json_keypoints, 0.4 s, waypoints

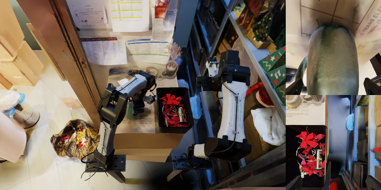R 277 -279 308, 46 -1 -89, 0 -100 1, 95. L 294 87 88, -10 34 -94, -97 -25 1, 95. Camera -172 39 921, 55 -1 -83, -2 -100 0
{"right": {"points": [221.4, -278.2, 414.8, 276.7, -221.8, 307.8, 276.8, -336.4, 308.9]}, "left": {"points": [305.6, 45.9, 200.0, 238.3, 72.1, 88.4, 349.1, 101.2, 87.2]}}

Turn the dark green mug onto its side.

{"left": {"points": [309.2, 31.6, 172.6, 239.1, 72.3, 67.2, 349.5, 103.2, 68.0]}}
